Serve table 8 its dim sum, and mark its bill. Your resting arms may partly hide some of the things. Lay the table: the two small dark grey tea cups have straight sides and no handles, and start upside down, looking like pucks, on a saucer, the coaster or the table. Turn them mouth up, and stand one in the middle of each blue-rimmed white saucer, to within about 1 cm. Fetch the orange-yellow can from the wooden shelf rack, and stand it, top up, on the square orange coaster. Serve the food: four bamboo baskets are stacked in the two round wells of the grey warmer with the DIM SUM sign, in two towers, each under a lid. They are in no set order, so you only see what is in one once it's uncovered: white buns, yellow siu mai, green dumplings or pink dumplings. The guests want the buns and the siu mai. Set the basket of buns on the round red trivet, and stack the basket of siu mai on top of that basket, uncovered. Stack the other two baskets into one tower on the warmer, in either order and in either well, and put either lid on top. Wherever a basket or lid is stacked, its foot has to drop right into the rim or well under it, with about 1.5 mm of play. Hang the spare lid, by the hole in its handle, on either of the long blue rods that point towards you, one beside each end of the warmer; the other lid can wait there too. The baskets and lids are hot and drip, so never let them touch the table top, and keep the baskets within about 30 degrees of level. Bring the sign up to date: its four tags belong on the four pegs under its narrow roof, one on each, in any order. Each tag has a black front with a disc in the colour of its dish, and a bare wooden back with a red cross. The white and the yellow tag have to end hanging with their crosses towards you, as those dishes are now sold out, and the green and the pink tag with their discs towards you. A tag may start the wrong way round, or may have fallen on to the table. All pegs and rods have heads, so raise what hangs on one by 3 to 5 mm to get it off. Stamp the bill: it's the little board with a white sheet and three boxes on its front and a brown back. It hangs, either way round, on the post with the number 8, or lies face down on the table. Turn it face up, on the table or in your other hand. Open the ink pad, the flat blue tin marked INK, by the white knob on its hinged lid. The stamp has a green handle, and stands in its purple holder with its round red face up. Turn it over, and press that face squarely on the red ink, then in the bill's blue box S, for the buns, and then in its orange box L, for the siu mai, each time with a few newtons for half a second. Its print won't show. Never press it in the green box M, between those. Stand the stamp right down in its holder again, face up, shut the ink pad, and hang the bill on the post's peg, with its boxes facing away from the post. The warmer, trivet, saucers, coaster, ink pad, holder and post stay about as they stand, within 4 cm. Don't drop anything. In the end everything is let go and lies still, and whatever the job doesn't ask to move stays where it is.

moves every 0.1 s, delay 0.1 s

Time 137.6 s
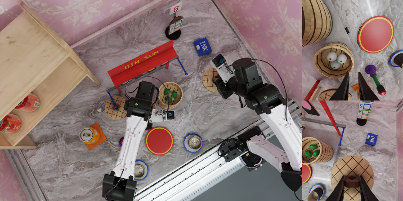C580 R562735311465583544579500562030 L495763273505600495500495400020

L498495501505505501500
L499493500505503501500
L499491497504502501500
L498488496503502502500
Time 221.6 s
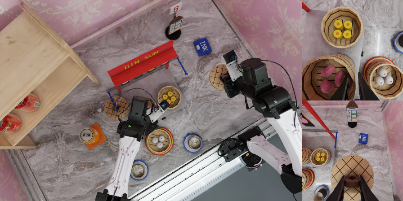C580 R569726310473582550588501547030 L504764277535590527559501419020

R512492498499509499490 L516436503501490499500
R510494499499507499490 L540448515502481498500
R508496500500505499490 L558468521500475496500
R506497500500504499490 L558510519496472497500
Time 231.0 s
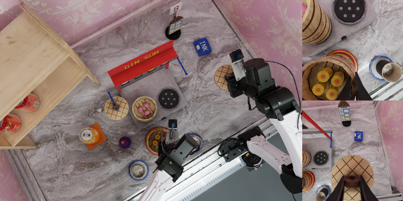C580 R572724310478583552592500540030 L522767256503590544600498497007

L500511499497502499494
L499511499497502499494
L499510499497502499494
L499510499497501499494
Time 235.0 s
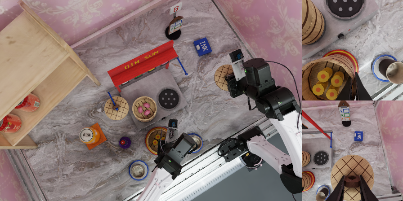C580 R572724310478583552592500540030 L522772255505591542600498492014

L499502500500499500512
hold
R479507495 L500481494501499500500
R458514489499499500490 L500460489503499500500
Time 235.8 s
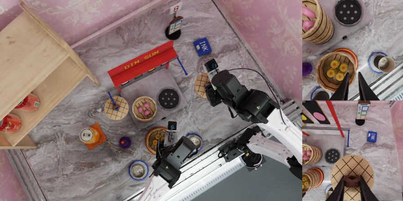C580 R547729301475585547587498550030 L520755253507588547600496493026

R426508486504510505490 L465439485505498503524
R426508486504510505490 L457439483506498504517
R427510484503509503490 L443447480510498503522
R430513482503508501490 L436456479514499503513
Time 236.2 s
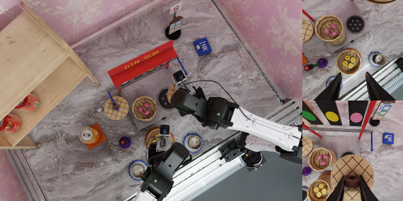C580 R522733294475584548588499548030 L509738250506585553600496495056

R430513481503506501490 L429474476515500503524
R430513480503505502490 L429486475515502503517
R450519486502505501490 L432490478517503503509
R469527491502505500490 L437487482520505502500
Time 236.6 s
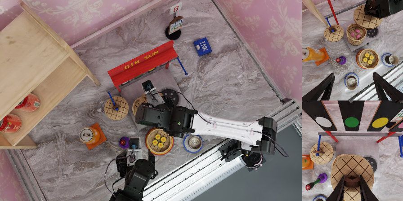C580 R497737287473583549588502547030 L483733242500576565600499502079

R490526498502504499490 L445485485520507502500
R497521501503503499490 L452484488520509502500
R500520502503503498490 L462484491518512502500
R501521502503502498490 L468485493517514502500
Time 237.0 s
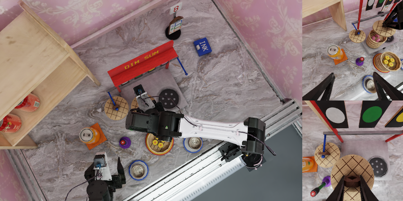C580 R494742286473583549589502545030 L458732235492564576599499511079

R501517502502502498490 L480485496515516502500
R502516502502502497490 L489485499515516502500
R502511501502501497490 L501485502513516502500
R502511501502501497490 L505487503511514502500
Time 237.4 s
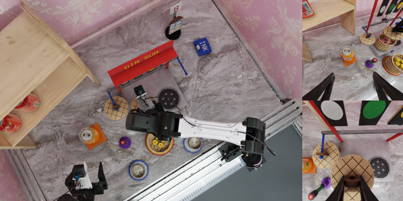C580 R494744286473582550590503544030 L447731232494557582600499508079

R503511501502501497490 L505488503509512502500
R503511500502501497490 L502488502508509502500
R503512500502501496490 L504490503507508501500
R504512500502501496490 L506491503506507501500
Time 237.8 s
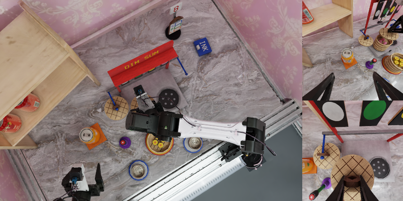C580 R494743286472582550590504544030 L445730232498554584600499503079

R504511501502501496490 L508491504505506501500
R504512501502501496490 L507491503504505501500
R504512501502501496490 L506492503504504501500
R504512500502501496490 L506492503504504500500
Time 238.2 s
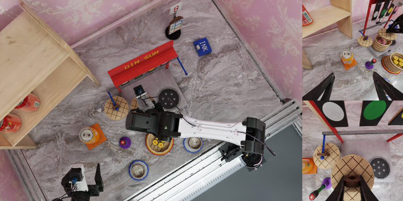C580 R494743286472582550590504544030 L446730232499553585600500501079

R504511500502501496490 L506492502504504500500
R504512500502501496490 L506492502504504500500
R504512501502501496490 L506492502504503500500
R504512501502501496490 L506492502504503500500
R504512501502501496490 L506492502504503500500
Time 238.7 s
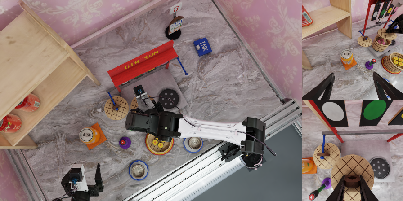C580 R494743286472582550590504544030 L446730232500553585600500500079

R504512500502501496490 L506493502504503500500
R504512500502501496490 L506493502503503500500
R504510501502501496490 L506492502503503500500
R503509501502501497490 L506492502504503500500
R503509501502501497490 L506492502504503500500
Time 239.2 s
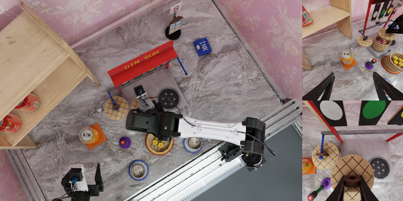C580 R494744287473582550590503544030 L446730232500553585600500500079

R503509501501501497490 L506492502504503500500
R503509500501501497490 L506492502504503500500
R503509500501501497490 L506492502504503500500
R503509500501501497490 L506493502503503500500
R503509500501501497490 L504495501502502500500
R503509500501501497490 L502496501
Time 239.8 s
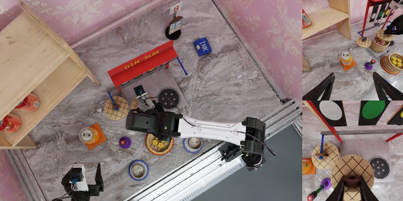C580 R494744287473582550590503543030 L447729233502551586600499499079

R502508500501501497490 L502497500
R502506500 L502497500
R501503499 L501497500
L501497500
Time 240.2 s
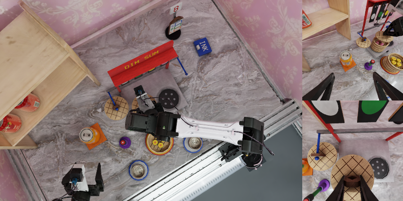C580 R495746287476582551591501542030 L447729233502551586600499498079

L501497500
L501497500
R500507498 L501497500
R499515497 L501497500
R499517498 L501497501
R497515499 L501497500
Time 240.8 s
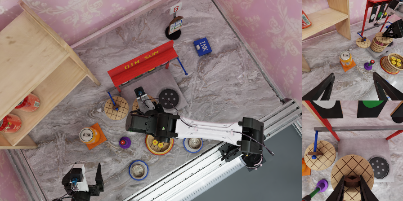C580 R496750286477583551590499543030 L447729233502551586600499498079

R496507500 L500498500
R495501501 L500498500
R496498501 L500498500
R497498500 L500498500
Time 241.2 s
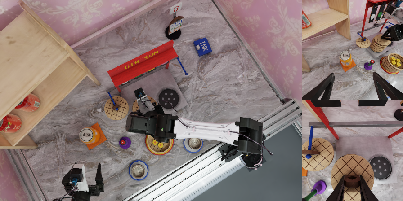C580 R495752286477583551590499543030 L447729233502551586600499498079

R498499500 L500498500
R498499500 L500498500
R498499500 L500498500
R498499500 L500498500
R498499500 L500498500
L500498500
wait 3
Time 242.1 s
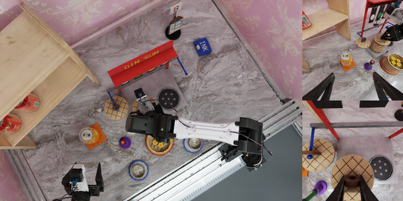C580 R495752286476582551590499543030 L447728233502550586600500498079

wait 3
R500501500
R499503500
R500506500
R500508500500499500490
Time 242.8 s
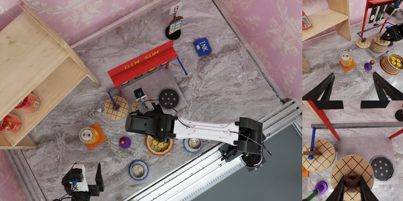C580 R494752286475582551590500543030 L447728233502550586600500498079

R502508500
R502506500
R501503500
R501502500
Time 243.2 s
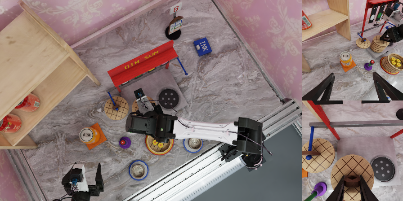C580 R494754286475582552590500543030 L447728233502550586600500498079

R501502500
hold
R501502500
R501502500
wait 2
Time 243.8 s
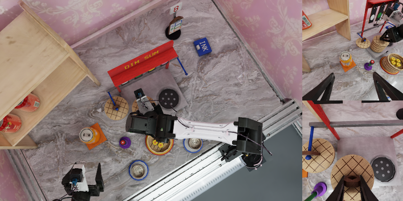C580 R494754286475582552590500543030 L447728233502550586600500498079

R501501500500500500514
R501501500500500500514
R501500500499500500511
hold
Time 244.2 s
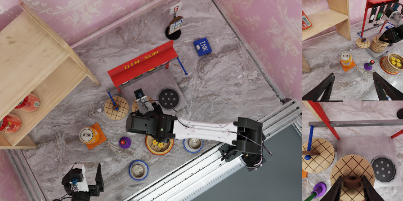C580 R494754286475582552590500543042 L447728233502550586600500498079

R505478492500500502500
R510459484501500503500
R512452480513500509500
R512449481524501516500
R514456491533501520500
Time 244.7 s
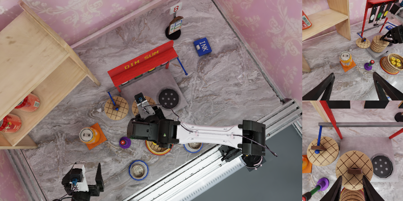C580 R496746280469576558588501547042 L447728233502550586600500498079

R511465503537503521500
R507467518536505522505
R505463527533505522505
R505459532527504522505
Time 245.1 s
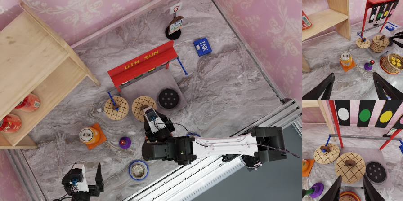C580 R501745280460548578587495548046 L447728233502550586600500498079

R506458533523503521500
R506459533520502520500
R505462531519500518500
R504467529518498516500
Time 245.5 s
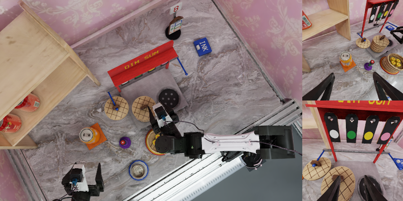C580 R506740291456523587589495546048 L447728233502550586600500498079

R504469528519498515500
R504467529519497516500
R504467530520496517500
R498468531517496515500
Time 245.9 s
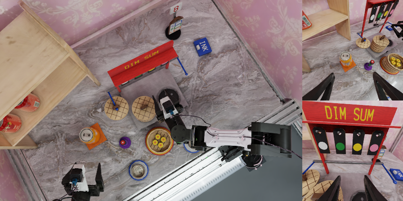C580 R510738300456507590590495544048 L447728233502550586600500498079

R491466530514495514500
R486469520510494511500
R484473512506494509500
R484478507504494507500
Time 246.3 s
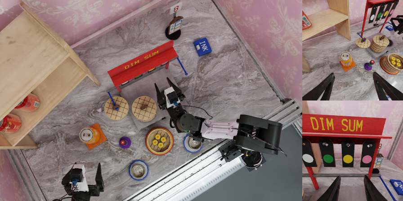C580 R510733309457495590590497543048 L447728233502550586600500498079

R485484507503495505500
R488489506502496503500
R490491504502496503500
R491490502502496503500
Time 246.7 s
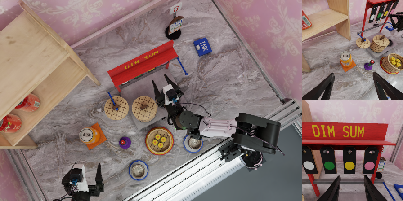C580 R508731310456493589590499544048 L447728233502550586600500498079

R492491501501496503500
R492491501501497503500
R492491501501497503500
R492491501501497503500
R493491501501497503500
R493491501501497503500
R493491501501497503500
R492491501501497503500
R493491501501497503500
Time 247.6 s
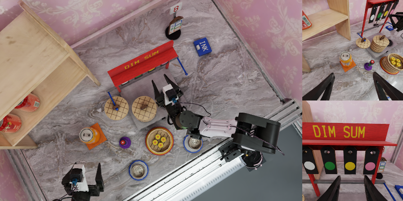C580 R508731310455492589589499545048 L447728233502550586600500498079

R494492501501497502500
R495494501501498502500
R495495502
R495494501
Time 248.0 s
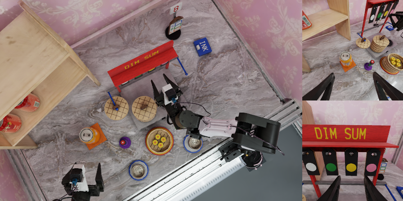C580 R507731310454492589589499546048 L447728233502550586600500498079

R495494501
R496494501
R496494501
R496494501
R496494501
R496494501
R496495501
R497496501
R498499500
hold
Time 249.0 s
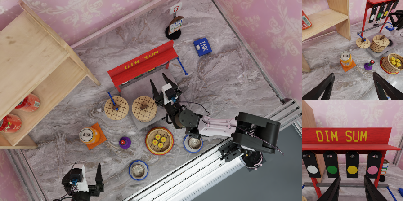C580 R506729310453490588588500547048 L447728233502550586600500498079

hold
R498499503
R496499506
R496499507
R495500507
R495501506
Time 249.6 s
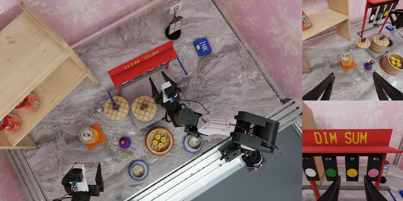C580 R506728312454489588589501547048 L447728233502550586600500498079

R495502506
R495503507
R495504507
R494504507
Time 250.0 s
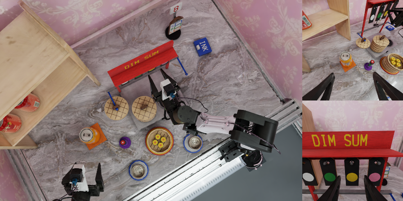C580 R505727315454488588589502546048 L447728233502550586600500498079

R494505507
R494505507499499497500
R495506507499499497500
R494505507498499497500
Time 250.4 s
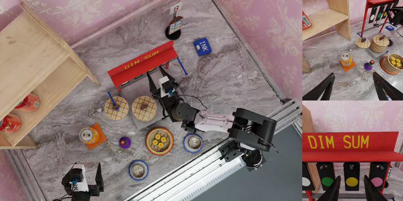C580 R503727317454488588589501547048 L447728233502550586600500498079

R494505507
R494505506
R494506507
R494507507
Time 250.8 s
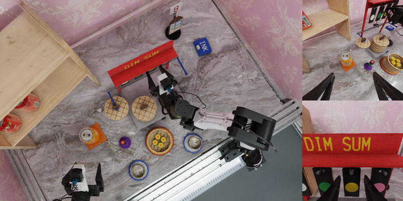C580 R502726320454488588588500547048 L447728233502550586600500498079

R495506507
R496506504
R497506502
R498507500498500499473
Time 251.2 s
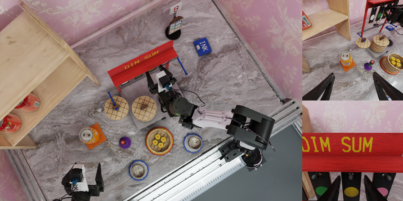C580 R501726321453489588588500547048 L447728233502550586600500498079

R498506500498500499473
R498506500499500499484
R499505500499500499489
R499505500499500499489
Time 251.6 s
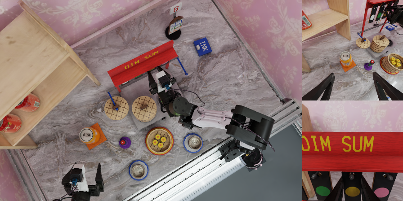C580 R501727321453489588588500547034 L447728233502550586600500498079

R499505500498500499489
R499506499493500496490
R500507498487500493490
R501508497482500489490
